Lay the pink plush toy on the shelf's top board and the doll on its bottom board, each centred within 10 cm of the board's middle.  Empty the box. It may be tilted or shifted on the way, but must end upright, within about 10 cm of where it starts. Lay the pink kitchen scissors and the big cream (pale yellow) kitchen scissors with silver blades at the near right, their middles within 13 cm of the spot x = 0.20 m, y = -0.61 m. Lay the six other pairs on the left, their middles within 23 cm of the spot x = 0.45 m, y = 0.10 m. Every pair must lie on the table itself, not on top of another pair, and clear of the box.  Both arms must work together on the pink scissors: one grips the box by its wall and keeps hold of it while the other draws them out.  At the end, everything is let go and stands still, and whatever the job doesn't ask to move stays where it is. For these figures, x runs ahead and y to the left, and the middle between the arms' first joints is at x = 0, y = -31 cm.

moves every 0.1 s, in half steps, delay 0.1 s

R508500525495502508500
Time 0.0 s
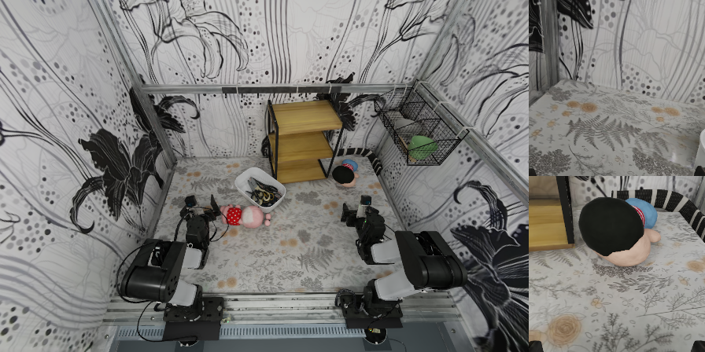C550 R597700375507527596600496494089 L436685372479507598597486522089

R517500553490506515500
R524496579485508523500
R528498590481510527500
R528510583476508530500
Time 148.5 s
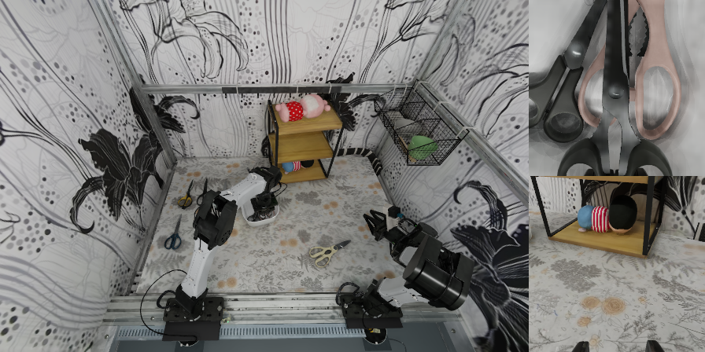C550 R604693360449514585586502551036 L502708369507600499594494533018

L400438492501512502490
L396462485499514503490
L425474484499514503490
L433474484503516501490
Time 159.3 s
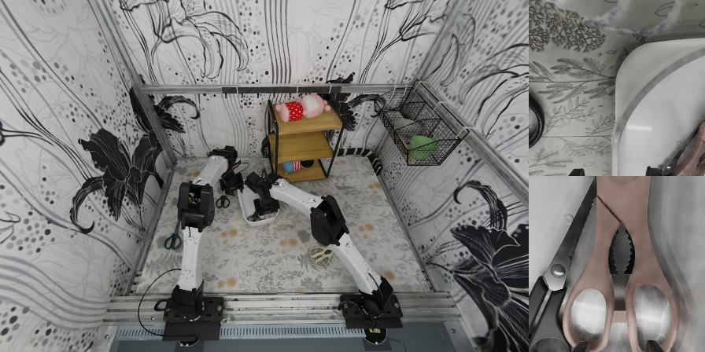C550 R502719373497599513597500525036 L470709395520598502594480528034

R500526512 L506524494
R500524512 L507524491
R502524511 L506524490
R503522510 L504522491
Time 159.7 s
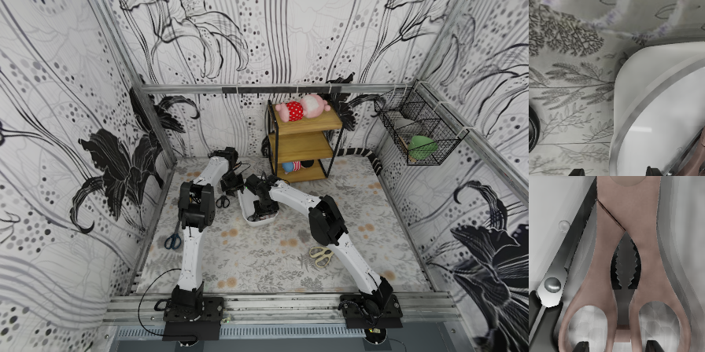C550 R502722374497599513597500525036 L470710395520598502594480528034

R505518509 L504518491
R507514508 L503514493
R508512505 L502514492
R508512505 L502514492
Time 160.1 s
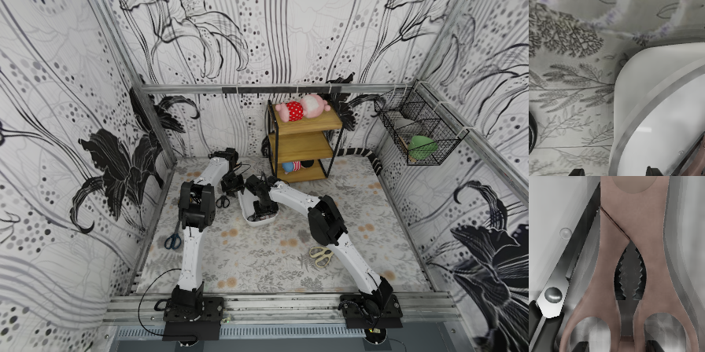C550 R501723374496599514597501525036 L470711395520598502594480528034

R508510505 L502512492
R509510504 L502510492
R508508502 L501508495
R506508499 L500504496
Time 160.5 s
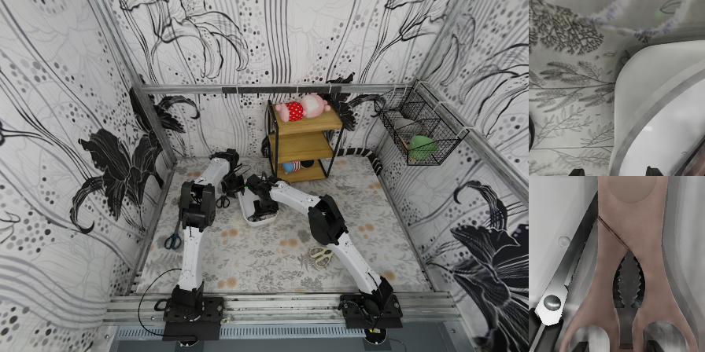C550 R501724375494599514597502524036 L471713395520598501594480529034

R505506497
R504504495
R504504495
R504504495
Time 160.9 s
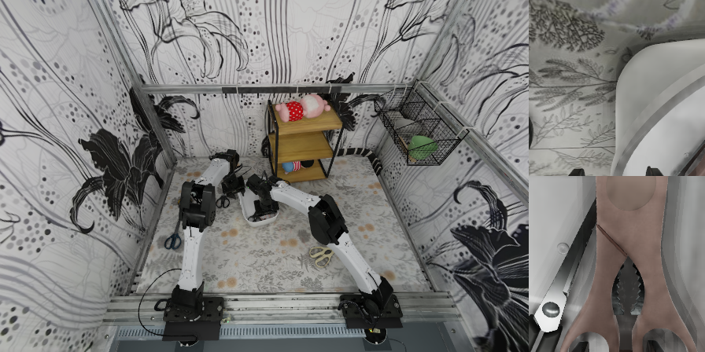C550 R502724375494599514597502525036 L471713394520598501594481529034

R502502496
R502502496
R502502496
R502502496
R502502496
R502502496
R503502498
R503502498
R502502496
R502502496
R503502498
R503502498
R503502498
R503502498499500498464 L500498500502500499466
R502502496499500498464 L500498500502500499466
R495500499499500503479 L501498502502500499485
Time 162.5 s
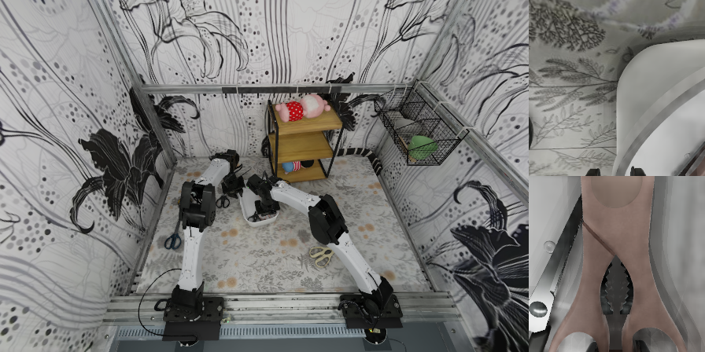C550 R503724375496599513597501525021 L471714394520598501594480529009

R495500499499500503479 L498496501
R493500497499500503479 L498496501
R495500499 L498496501
R495500499 L498496501
R495500499 L498496501
R495500499 L498496501
R496500500
R496500500
R496500500
R496500500
R496500500
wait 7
R497476502503500505490
R497450502506500510490
R497412502510500513490
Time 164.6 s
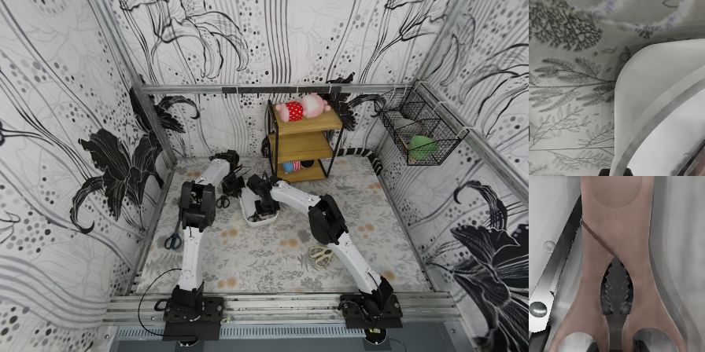C550 R503724375496599513597501524021 L471714394521598501594480529003

R494378501512500516490
R497342502516498516490
R500346507518498515490
R498358513520498514490
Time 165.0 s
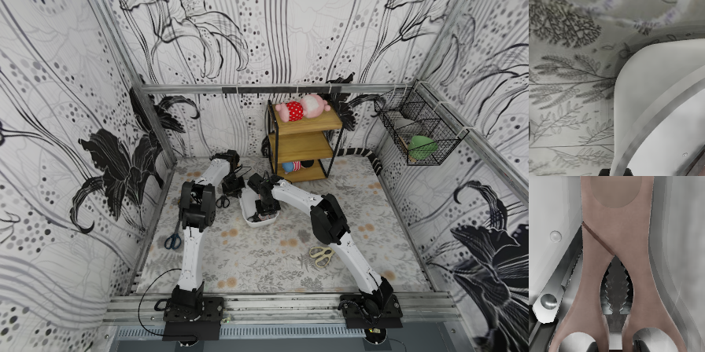C550 R503720373493599510597505523021 L471713394521598500594480528003

R496346521525498515490
R522360513523502512490
R549364504522504510490
R571372495520508509490
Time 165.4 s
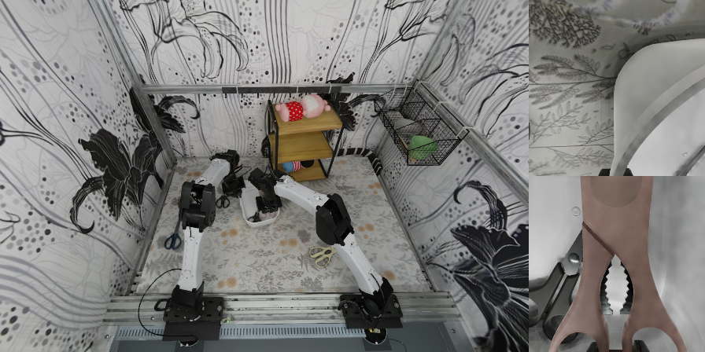C550 R504712371490599510597507523021 L472713394521598500594480528003

R591392488516510504490 L499500503
R604414483513510499490 L486502508
R600432485514508501490 L485502506
R559436502522504506490 L490502503
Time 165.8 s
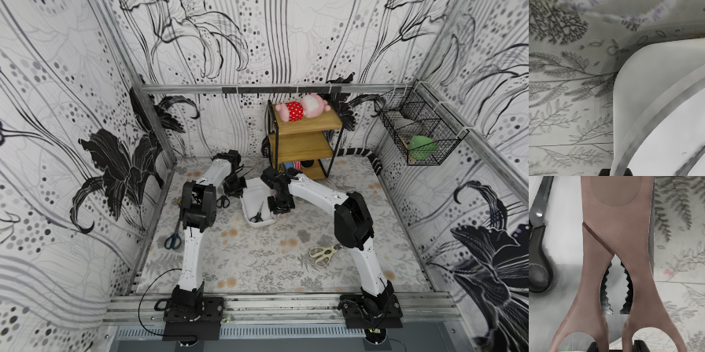C550 R517705364493600506598506517021 L473713394521598501594480528003

R549436508524502509490
R548438511528502511490
R567442502527504510490
R551438512527502510490
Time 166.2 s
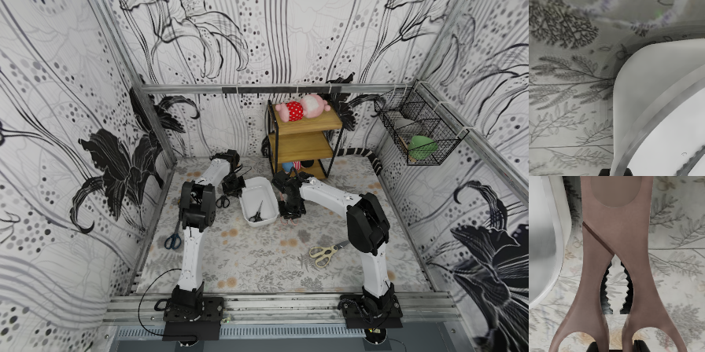C550 R528706359494600504599505513021 L472713394521598501594480528003

R550438514528500509490
R552446513529500510490
R572454499526500508490
R554450510525500506490
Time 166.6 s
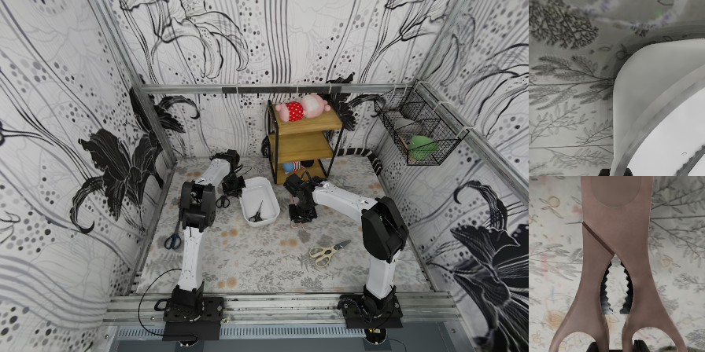C550 R538706354494600504599505509021 L472713394521598501594480528003

R551448516527498507490
R555454514527498507490
R574464500526498505490
R558458507525498504490
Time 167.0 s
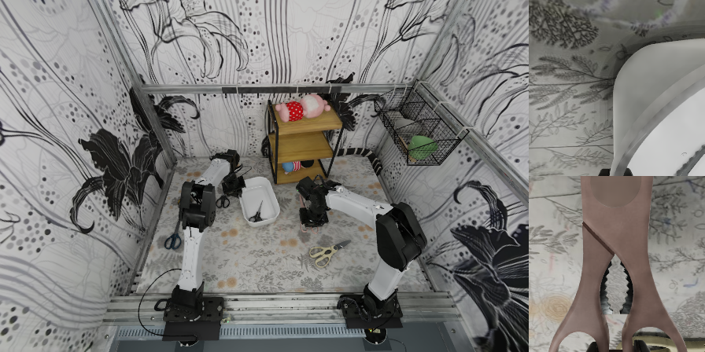C550 R548707350494600504600506506021 L472713394521598501594480528003

R554460510526498505490
R556464509525496504490
R577474496524498502490
R558468507524498502490
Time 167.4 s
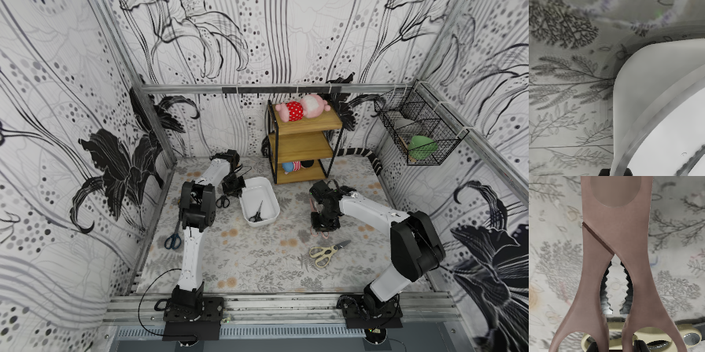C550 R558707346493600504600507502021 L472713394521598501594480528003

R557470506524496502490
R559474505523496500490
R577482492522498498490
R559476502522496498490
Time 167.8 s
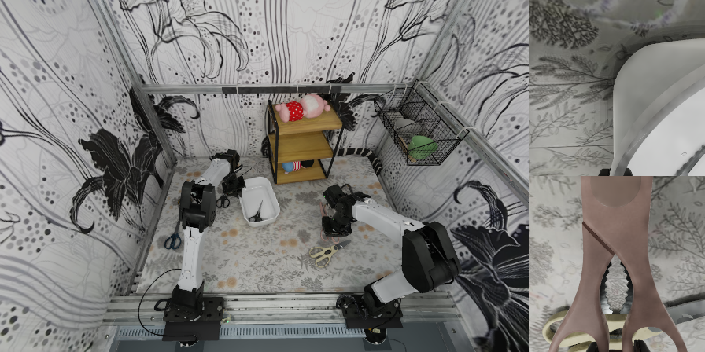C550 R568709342492600504600508499021 L472713394521598501594480528003

R559478502524496497490
R564484502524496497490
R578490491521498497490
R559484502520496495490
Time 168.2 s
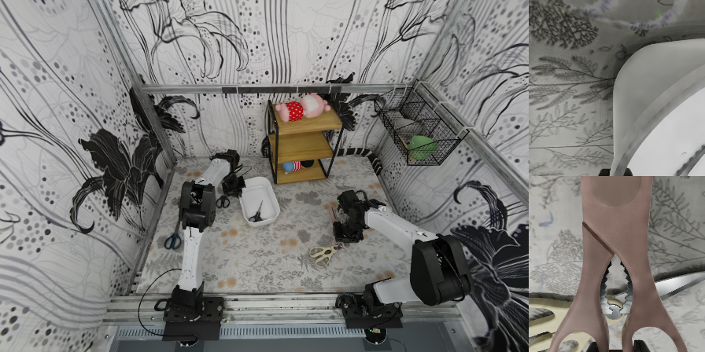C550 R578711337492600504599509495021 L472713394521598501594480528003

R559484502522494494490
R567488500521494492490
R584494489521498492490
R566488501520496490490
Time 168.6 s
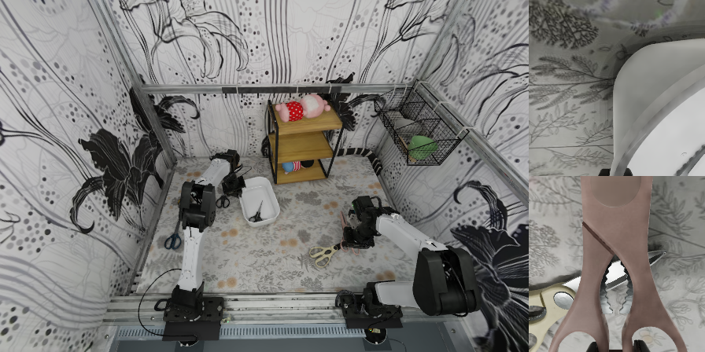C550 R585712333491599505599510492021 L472713394521598501594480528003

R563492500521494488490
R568496497521494488490
R580500490520496486490
R569494499520494486490
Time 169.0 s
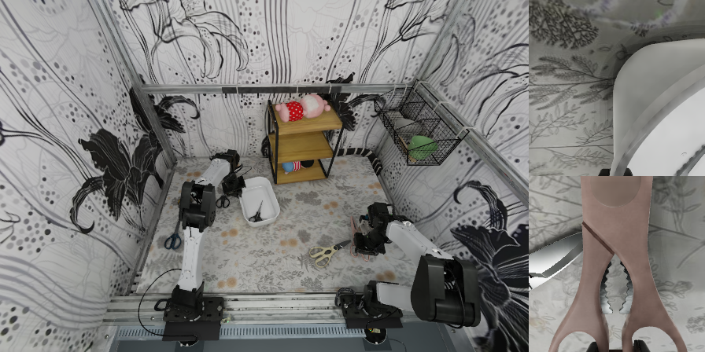C550 R596715327491599505598509485021 L472713394521598501594480528003

R550502510520490486490
R540508516521488485490
R537514515520490486490
R535510519520492486490
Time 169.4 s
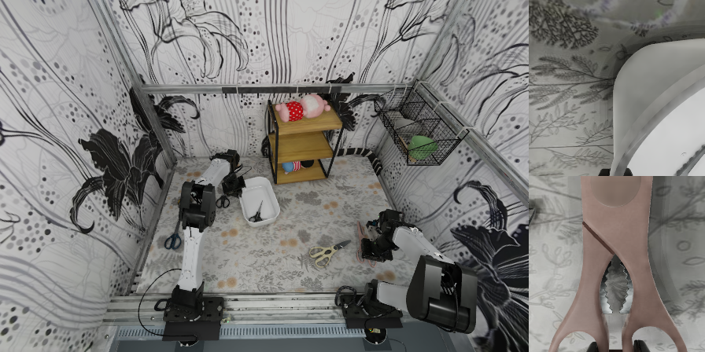C550 R601718324491599505598509484021 L472713394521598501594480528003

R533504525520492486490
R531502526519492484490
R529500522517494485490
R529502518515494486490
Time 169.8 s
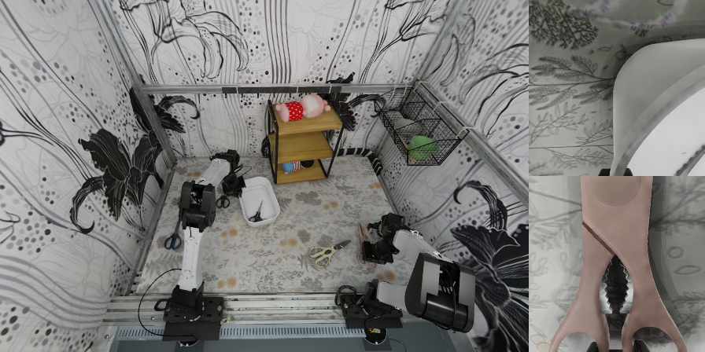C550 R603722323492599507598509485021 L472713394521598501594480528003

R530502515513496487490
R529502513511496487490
R526498512511496487490
R525494511508496486490
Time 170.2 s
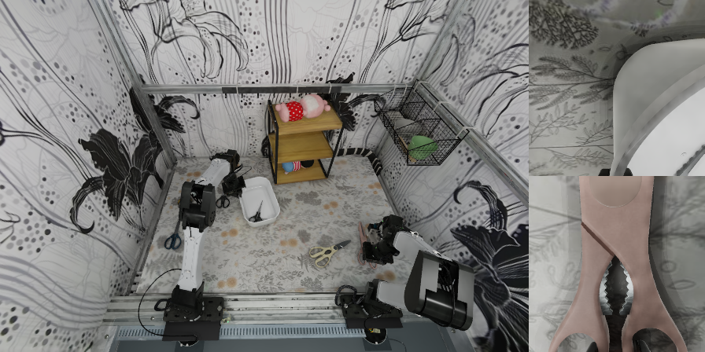C550 R604724324492599510598510486021 L472713394521598501594480528003

R523494507508496486490
R523494507508496486490
R523494507508496486490
R523494507508496486490
R523494507508496486490
R523494507508496486490
R523494507508496486514 L500500500500500500524
R523494507508496486513 L500500500500500500524
R523494507508496486512 L505500497498500497518
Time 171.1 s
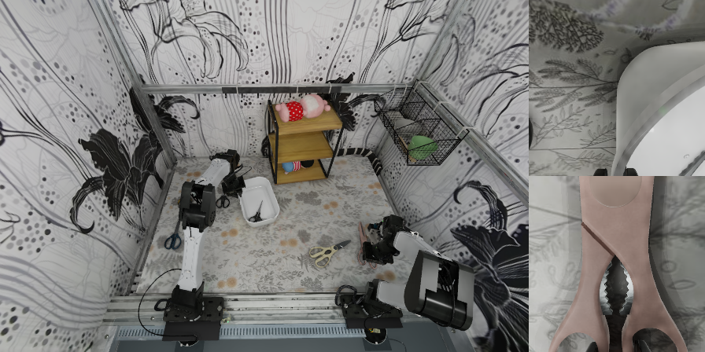C550 R603724325490599511598511485027 L471713395518598502594482528016

R530496508508496482500 L512498493496500493500
R530496508508496482500 L514498492495500491500
R532496507507496480500 L512498493495500491500
R531476505507496480500 L505476492496500493500
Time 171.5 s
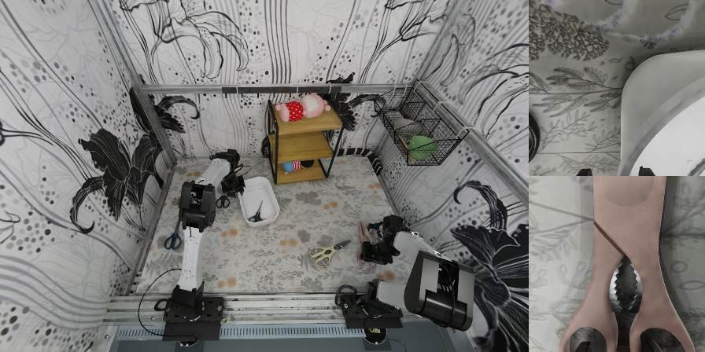C550 R603724325489599511598512486033 L470713395517598503594482528026

R531456505507496480500 L499454491497500495500
R531428505508496482500 L501436478497508499500
R530404512510496482500 L505426465498514504500
R530390515510496482500 L523438452496524509500
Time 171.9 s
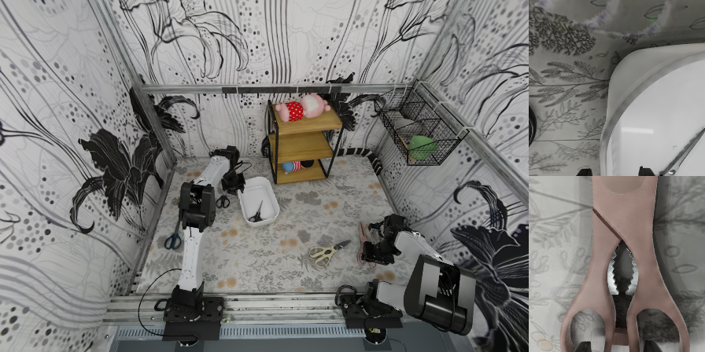C550 R603720324490599510598511485033 L471708395519598503594481527026

R525388506507496484500 L537444448498530513500
R520404498503496486500 L544450453502530511500
R518432494503496486500 L555460451503534512508
R517460493503496486500 L554468454505536516508
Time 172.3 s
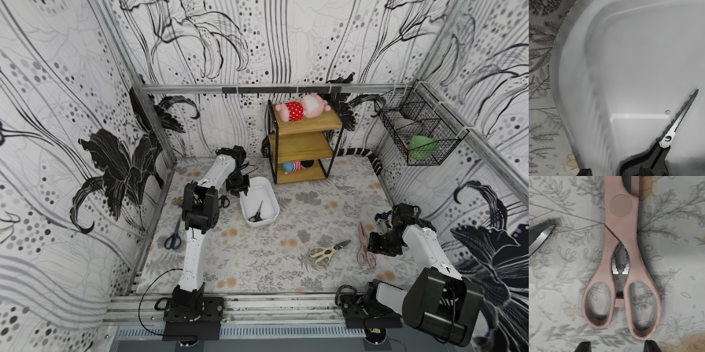C550 R605707327491599512598510485033 L477705389516599497598485514027

R518474494505496485500 L535472465504526514500
R522474501509496483500 L533472466504528514500
R523474507511496484500 L528472469504526514500
R524474509511496484500 L526472473505526513500
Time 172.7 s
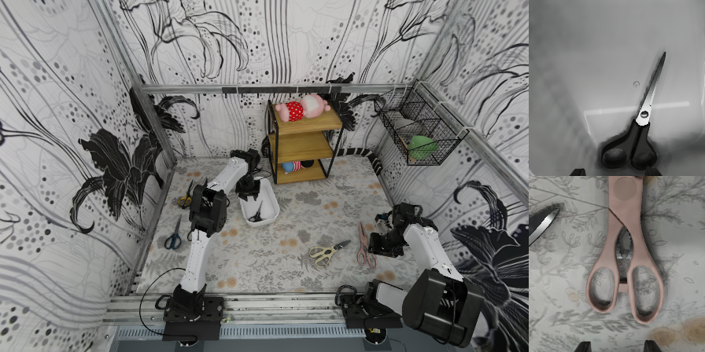C550 R604705325491599509598511485033 L486704383509599495600491498033

R521476511511496484500 L517484478504522511500
R517484509507496489500 L516494479502518511500
R510492506503498493500 L509498483501514509500
R505498504 L502502485501510509500
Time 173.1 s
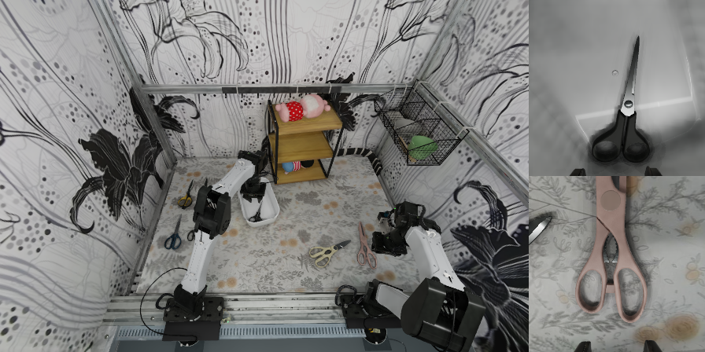C550 R606703325497599514599505487033 L491704381505600495599494487033

L501506486501510509500
L502510485500510507500
L502514485500510507500
L503514486500508507500
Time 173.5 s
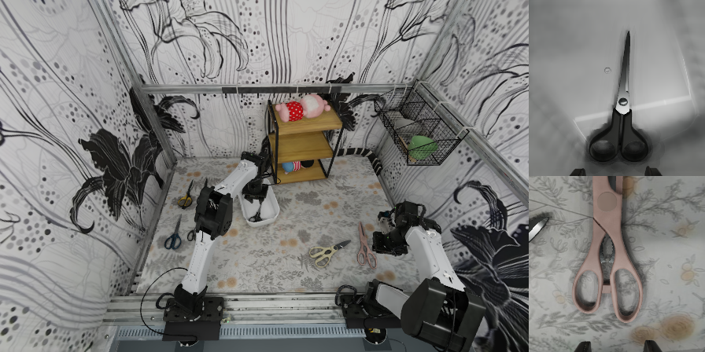C550 R607702326498599514599504488033 L492704380503600495598496482033

L501508490501506506500
L498506492500504504500
L494504494
L493504492
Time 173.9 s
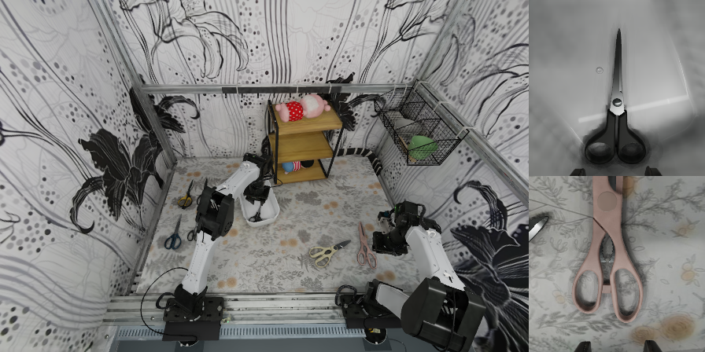C550 R607702326498599513599504488033 L493705379502600496598497479033

L493502492
L493502492
L494502494
L496498498
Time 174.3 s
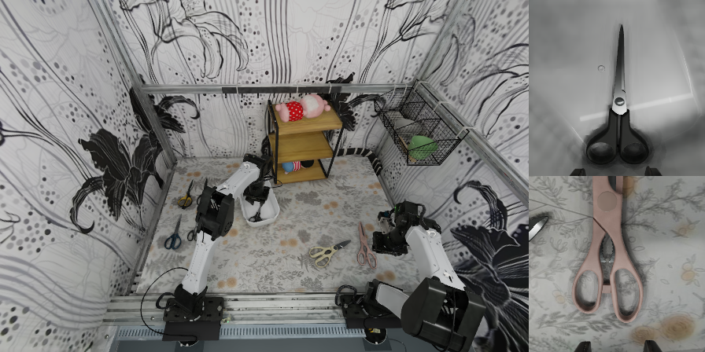C550 R607702326498599513599504488033 L493706378501600495598498479033

L499494498
L500494500
L502494499
L503492501
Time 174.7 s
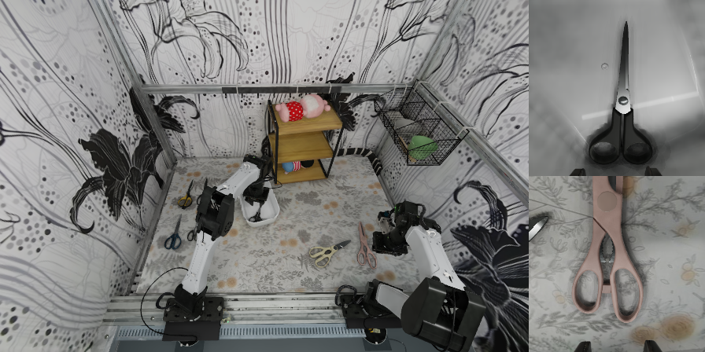C550 R607702326498599513599504488033 L492707378500600495598499479033

L503492501
L500492500
L501494502
L500494500
L500494500
L500496500
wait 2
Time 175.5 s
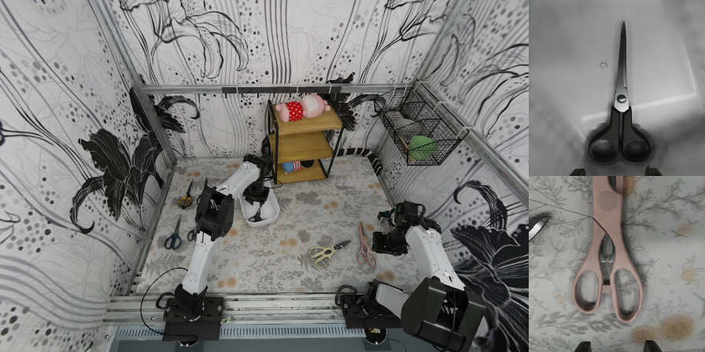C550 R607702326498599513599504488033 L493706378500600495598499479033

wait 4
L503518498501502502500
L507536496501504502500
L505552497
L508556502
